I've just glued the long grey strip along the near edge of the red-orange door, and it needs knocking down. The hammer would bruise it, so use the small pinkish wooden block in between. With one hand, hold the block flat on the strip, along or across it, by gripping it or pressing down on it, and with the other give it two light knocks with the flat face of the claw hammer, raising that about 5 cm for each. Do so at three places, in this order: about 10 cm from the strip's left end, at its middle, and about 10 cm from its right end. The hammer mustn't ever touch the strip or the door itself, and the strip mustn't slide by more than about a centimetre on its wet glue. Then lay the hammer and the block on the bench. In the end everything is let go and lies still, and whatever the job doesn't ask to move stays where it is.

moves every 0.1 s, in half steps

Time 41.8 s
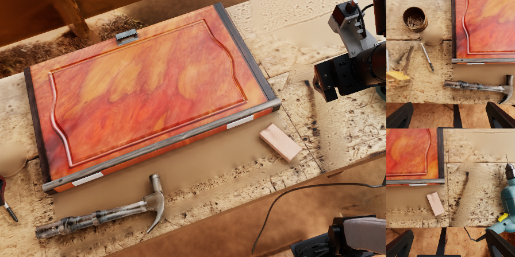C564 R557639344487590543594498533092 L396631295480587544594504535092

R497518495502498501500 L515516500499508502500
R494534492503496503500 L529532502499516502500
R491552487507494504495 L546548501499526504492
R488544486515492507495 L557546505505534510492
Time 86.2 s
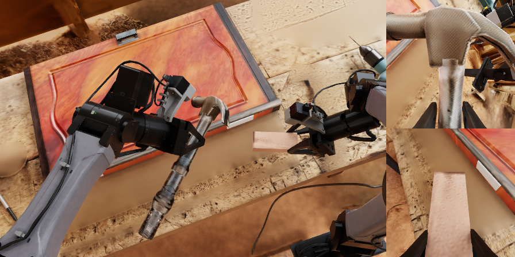C564 R545694330427568499510512599048 L491656325563576514572449452033

R517490532529524502490 L439514419501530532490
R515478540529520502490 L452506425495522522490
R514476542529516502490 L456512426492518519490
R514474542529512502490 L458516426488514517490
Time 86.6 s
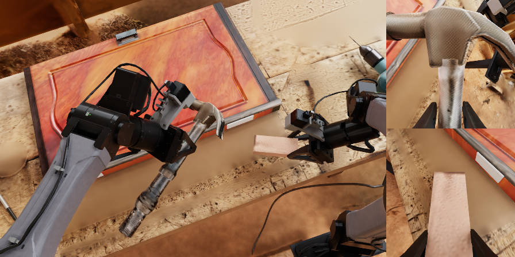C564 R546698329427568503515511598048 L488656322557581515570461440033

R513476540528510504490 L458520426486512519490
R513476540526510504490 L460522425484512518490
R512476537526508504490 L462524426482510517490
R512478537526508504490 L461526423480510517490
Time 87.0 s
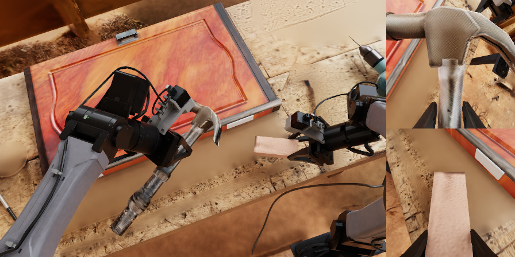C564 R547700329427568505516510598048 L486658321553583516569468435033

R512480535524508503490 L461524423480510517490
R510478535524508503490 L465520424479508514490
R509474538524506503490 L468516427478504510490
R511470539524506503490 L472512429477502507490
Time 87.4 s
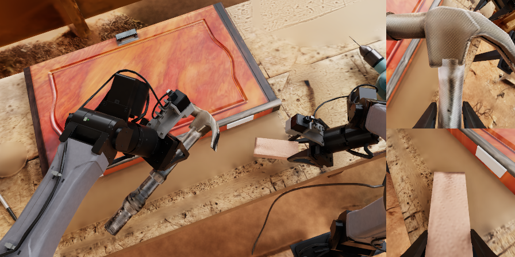C564 R547701328427568505517510598048 L485659320551585516568472433033

R511468539524506505490 L474512429477502507490
R511470539524506505490 L476510434477502507490
R509470538524506505490 L476510434475500507490
R506470535522506505490 L477510439477500507490
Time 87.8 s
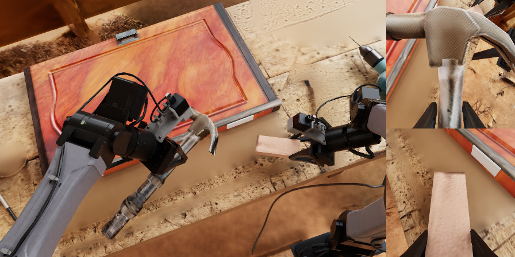C564 R548701330428569508518508598048 L484659318550585515568472432033

R501470530518502503490 L480512448477500506490
R499472523513502504490 L486514458480500504490
R499480516510502503490 L490514470482500503490
R500488508 L494512477487500502490
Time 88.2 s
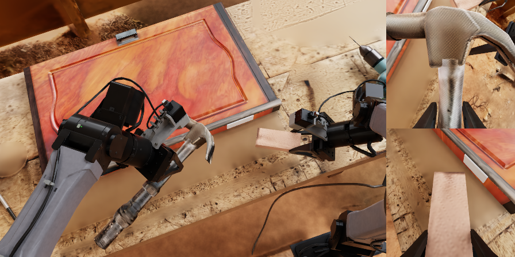C564 R548698333426566514519500598048 L482660313548587510569469434033

R501496502 L498506485491500501490
L501504490494500500490
L502502494
L503502497
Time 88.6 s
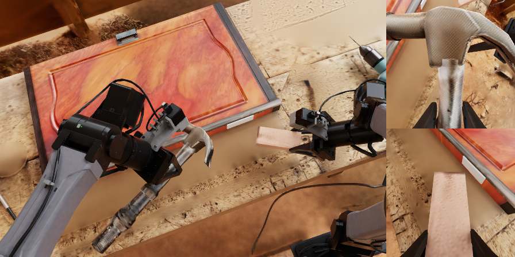C564 R548698333426566515519499598048 L481660312547588508569468435033

L504500499
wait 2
R500506500 L488518490505512510490
R500510500 L472536481514522521490
R500518500 L460554475522530532490
